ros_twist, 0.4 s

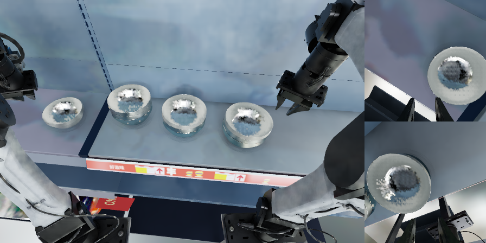R 253 -299 212, 9 2 -100, -58 -81 -7, 30. L 374 470 156, 27 24 -93, 37 -92 -13, 28. Camera -79 -1 575, 63 -4 -78, -4 -100 2

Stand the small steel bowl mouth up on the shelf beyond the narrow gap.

finished: true
